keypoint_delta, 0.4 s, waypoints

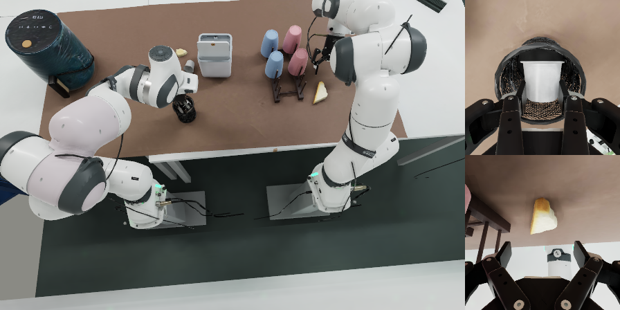R 397 1020 666, -11 71 -70, 99 0 -15, 87. L -216 1013 513, 0 100 -1, 69 -1 -73, 38. Camera 1098, -1 96 29, 100 1 0

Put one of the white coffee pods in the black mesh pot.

R500500500495500501504500499 L499501499472501529524500474
